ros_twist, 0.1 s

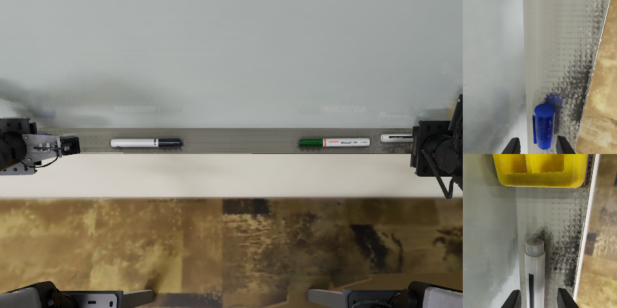R 323 -373 28, 47 -9 -88, -88 -2 -47, 31. L 326 390 36, 50 1 -87, -87 -3 -50, 32. Camera 62 9 787, 29 -1 -96, 0 -100 1

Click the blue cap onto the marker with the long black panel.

right_twist: {linear: {x: 0.012, y: -0.004, z: -0.023}, angular: {x: -0.02, y: 0.09, z: 0.00}}
right_gripper: {position: 0.031}
left_twist: {linear: {x: 0.007, y: 0.001, z: -0.022}, angular: {x: -0.01, y: 0.08, z: 0.03}}
left_gripper: {position: 0.031}
